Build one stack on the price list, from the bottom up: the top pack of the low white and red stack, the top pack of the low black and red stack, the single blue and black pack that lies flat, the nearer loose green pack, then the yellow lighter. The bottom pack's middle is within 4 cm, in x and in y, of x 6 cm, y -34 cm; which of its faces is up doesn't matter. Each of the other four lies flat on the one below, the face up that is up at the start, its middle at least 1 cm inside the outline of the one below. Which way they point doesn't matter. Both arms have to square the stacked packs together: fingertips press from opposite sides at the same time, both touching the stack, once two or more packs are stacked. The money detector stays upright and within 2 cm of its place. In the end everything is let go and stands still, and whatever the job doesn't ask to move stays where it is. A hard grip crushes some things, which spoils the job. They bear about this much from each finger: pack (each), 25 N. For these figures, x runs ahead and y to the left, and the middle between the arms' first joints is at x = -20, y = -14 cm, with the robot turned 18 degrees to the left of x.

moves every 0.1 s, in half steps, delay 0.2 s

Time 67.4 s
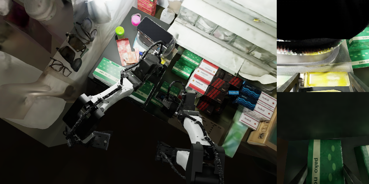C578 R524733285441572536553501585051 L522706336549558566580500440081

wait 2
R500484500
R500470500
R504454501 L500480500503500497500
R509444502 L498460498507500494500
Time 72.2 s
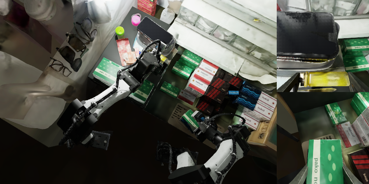C578 R561711260454571554574498567051 L521695336551550569581499441081

R484516483493496506500
R482522483493498506500
R482526483493500506500
R482524483493500506500
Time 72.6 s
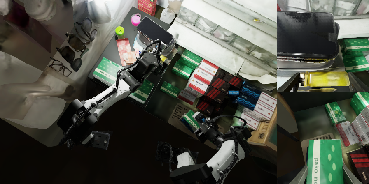C578 R561712259453570554574498567051 L521695336551550569581499441081

R484520485493500506500
R485516487493498506500
R484516485493498506500
R484514485493498506500
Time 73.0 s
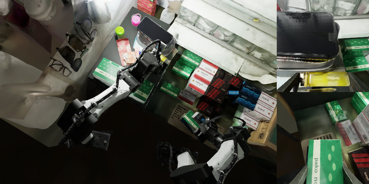C578 R561713259454570554574498567051 L521695336551550569581499441081

R484514485493498506500
R485512487493498504500
R490508490495498503500
R492506491
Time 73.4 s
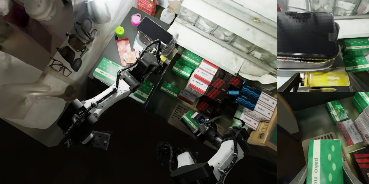C578 R560714258452570553574500567051 L521695336551550569581499441081

R495502495
R495502495
R497500497
R497498497
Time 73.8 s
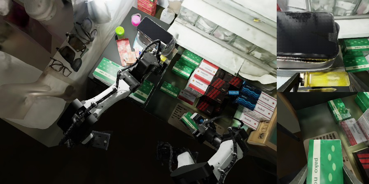C578 R559715258452571552574501568051 L521695336551550569581499441081

R496498499
R496498499
hold
hold
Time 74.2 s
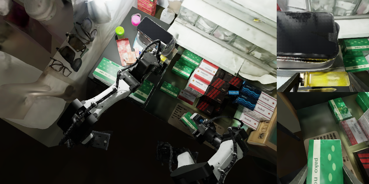C578 R559715258452571551573501568051 L521695336551550569581499441081

hold
hold
hold
R500500500500500500521
